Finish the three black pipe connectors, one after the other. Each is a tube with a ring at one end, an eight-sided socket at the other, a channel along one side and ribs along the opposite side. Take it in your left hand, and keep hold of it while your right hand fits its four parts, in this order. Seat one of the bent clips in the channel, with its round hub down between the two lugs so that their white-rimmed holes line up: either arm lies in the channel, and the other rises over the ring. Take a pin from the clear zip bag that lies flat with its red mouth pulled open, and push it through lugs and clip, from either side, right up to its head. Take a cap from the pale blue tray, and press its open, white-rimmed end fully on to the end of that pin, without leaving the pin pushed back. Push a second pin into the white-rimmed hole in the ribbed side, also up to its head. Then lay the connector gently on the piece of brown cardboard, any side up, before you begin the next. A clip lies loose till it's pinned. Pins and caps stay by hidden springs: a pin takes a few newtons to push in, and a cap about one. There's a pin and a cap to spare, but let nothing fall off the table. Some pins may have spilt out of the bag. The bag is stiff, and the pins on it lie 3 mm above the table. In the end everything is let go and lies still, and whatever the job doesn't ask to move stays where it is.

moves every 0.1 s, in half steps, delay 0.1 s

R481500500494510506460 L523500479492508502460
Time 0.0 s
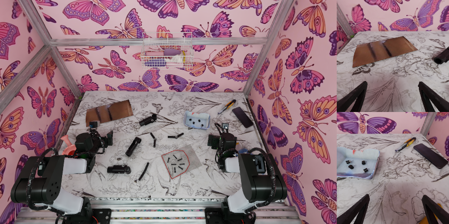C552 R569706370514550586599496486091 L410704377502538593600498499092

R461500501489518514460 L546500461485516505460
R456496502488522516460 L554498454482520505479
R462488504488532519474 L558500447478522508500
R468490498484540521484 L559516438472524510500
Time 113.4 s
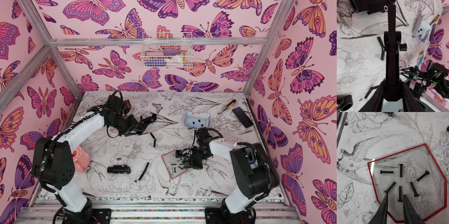C552 R519716335443582492493504600024 L466687363562578512575437519030

R505504518504504493500
R506504516504504493500
R506504516504504493500
R507504514504504493500
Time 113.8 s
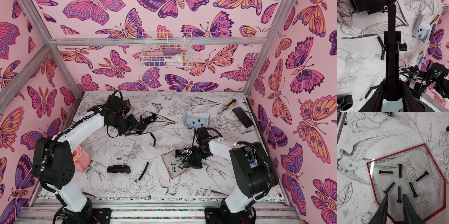C552 R518716336443582492492504600024 L466687363562578512575437519030

R507504514504504493500
R507504514504504493500
R507504514504504493500
R507504514504504493500
R506504513503504495500
R505504510503504495500
R505504508
R506504506
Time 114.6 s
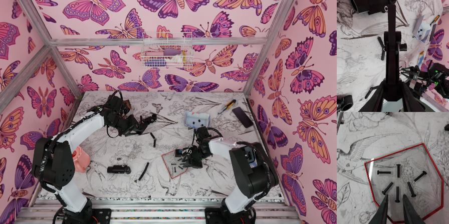C552 R518716337444582494493503600024 L466687363562578512575437520030

R506504506
R506504506
R504504505
R504504505
R504504505
R506504506
R506504506
R505504503
R505502503
R505502503
R507504504
R510504506
R510504506
R507504504
R508504503
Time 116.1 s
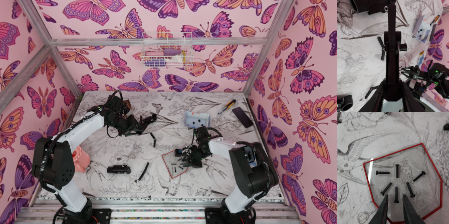C552 R518716337444583494493502600024 L466687363562578512575437520030

R508504503
R508504503
R506504502
R506504502
R508504503
R506504502
R506504502
R506504502
R508504503
R506504502
R511504502
R514504504
R514504504
R512504503
R508504498
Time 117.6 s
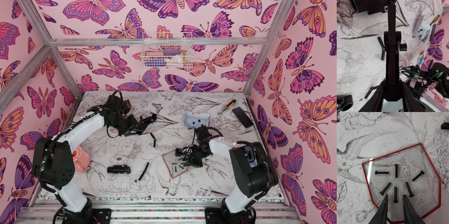C552 R519716338444583495494502600024 L466687363562578512575437520030

R508504498
R509504497
R509504497
R508504495
R508504495
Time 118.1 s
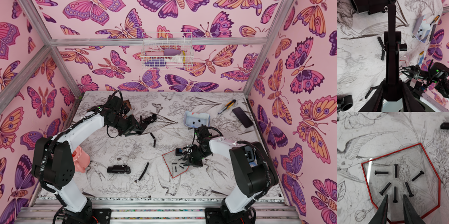C552 R519716338444583496494501600024 L466687363562578512575437520030

R508504495
R508504495
R508504495
R508504495
R508504495
R506504494
R504504493
R504504493
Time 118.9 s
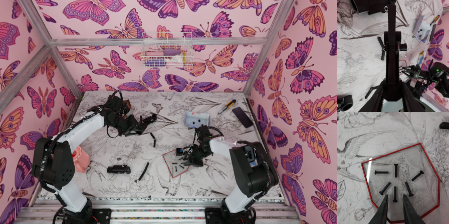C552 R520716339444583496494501600024 L466687363562578512575437520030

R504504493
R506508494
R508512495
R508512495
R508512495
R509512494
R508512495
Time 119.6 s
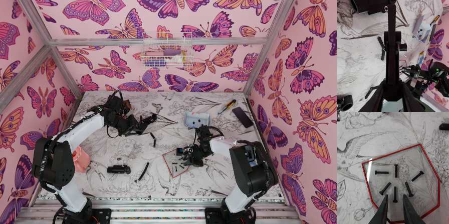C552 R520716339443582495493501600024 L466687363562578512575437520030

R506512494
R506512494
R508512495
R508512495
R506512494496502495500
R508512495496502495500
R508512495496502495500
R508512495496502495500
R509512494496502495500
R509512494496502495500
R510514495496502495500
R513516494496502495500
R513516494497502493500
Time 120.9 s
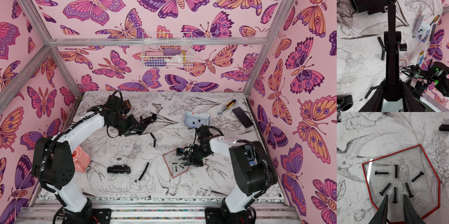C552 R519716339442582495493501600024 L466687363562578512575437520030

R513516494497502493500
R513516494497502493500
R513516494497502493500
R513516494495502492500
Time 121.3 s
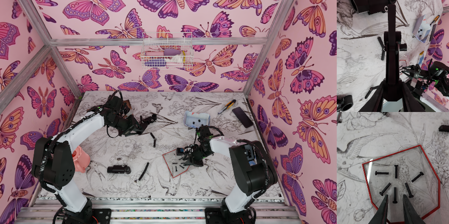C552 R519716339442581495492501600024 L466687363562578512575437520030

R513516494495502492500
R513516494495502492500
R515516495497504491500
R515516495497504491500
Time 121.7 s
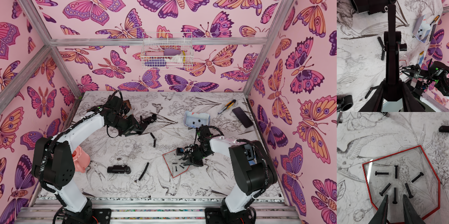C552 R519716339442581494492501600024 L466687363562578512575437520030

R515516495497504491500
R515516495497504491500
R515516495497504491500
R515516495497504491500
R503502499498502496500
R491490503500500500500
R491490503
R491490503
R493490503
R492490502
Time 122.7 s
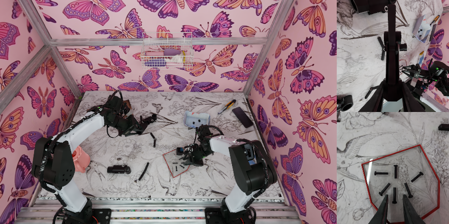C552 R520716339443582495493501600024 L466687363562578512575437520030

R492492502
R492492502
R492492502
R492492502
R492492502
R492492502
R496468502505490496495 L490494501488494492490
R503446502508480491495 L483488501476486485490
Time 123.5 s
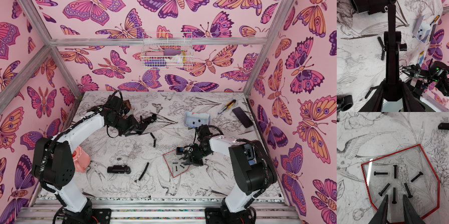C552 R520715340444582494493502600024 L466687363562578512575437520030

R502440504514468485500 L477482502466482478490
R504444498516458482500 L476480497460480474490
R500464496514454478500 L479480491456480472490
R499476497512454477500 L483480486453480470490
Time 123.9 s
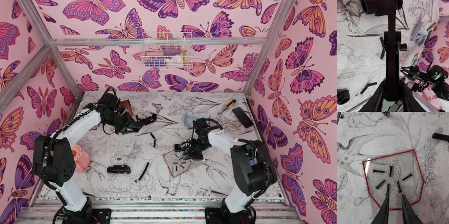C552 R519709343450586494483497599020 L462684366566575510569435532030

R497500501508466484500 L486480484456482472490
R498518499502478489500 L491480485461486475490
R497524498499488494500 L496482483468490479490
R493516503500492500500 L500484486474492481490
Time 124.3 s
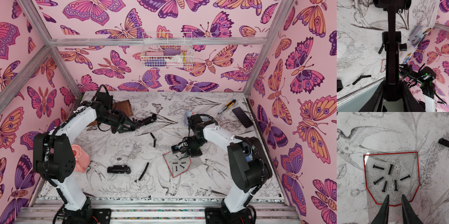C552 R519708345460591491466495594020 L459681366573568504556436552030

R488506507503494502500 L499488487478494483490
R489498510504494505500 L496488488475492484490
R488496507506494506500 L492486490473490483490
R490494505506494506500 L494486491475492484490
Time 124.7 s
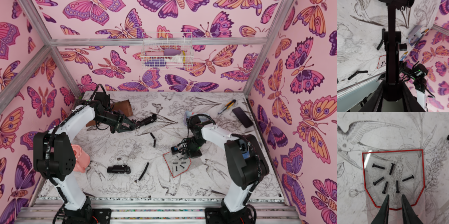C552 R519710345462592489466497594020 L458679366577564502551438560030

R491494503504494505500 L495488490479492484490
R491494503504494505500 L498488489481494485490
R491494503504494505500 L500490488483496486490
R492494502504494505500 L501492487483496489490
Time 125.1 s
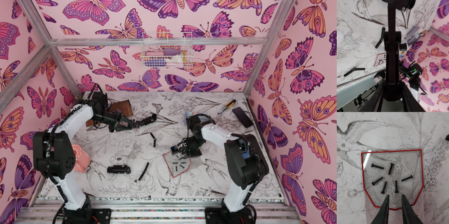C552 R518710346462592489465497594020 L457678367579561501545439565030

R492496502504494505500 L502494489487498491490
R492496502504496505500 L502494489488498492490
R492494502504496505500 L502494489491500492490
R490496501504496505500 L502494489491500492490
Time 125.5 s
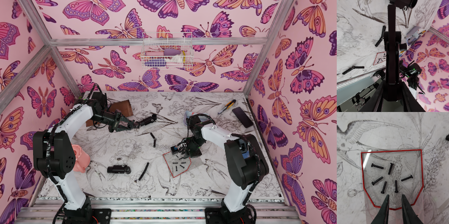C552 R518710346462592490465496594020 L457677367580560500544440567030

R490496501504496505500 L501494491491500492490
R490496501503494507500 L503496492493500493490
R493494500503496507500 L503496492493500493490
R493494500501496506500 L503496492493500493490
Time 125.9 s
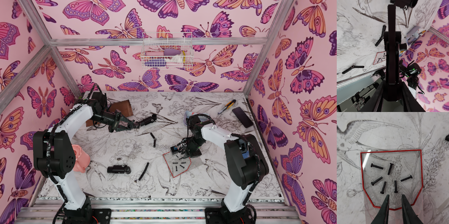C552 R518710346462592490465496594020 L457677367580559500544441568030

R493496500501496506500 L503496492493500493490
R493494500501496506500 L503496492493500493490
R493494500501496506500 L503496492493500493490
R493496500501496506500 L503496492493500493490
R493494500501496506500 L503496492494500494490
R493494500501496506500 L502496494495500497490
R493494500501496506500 L500498496
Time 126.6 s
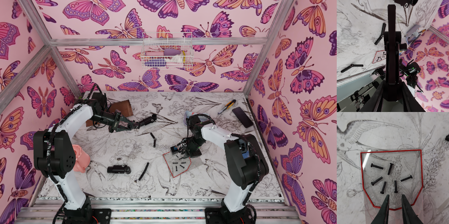C552 R518710346462592490465496594020 L457677366582558499543441569030

R493494500501496506500 L499498497
R493494500501496506500
R493494500501496506500
R493496500501496506500
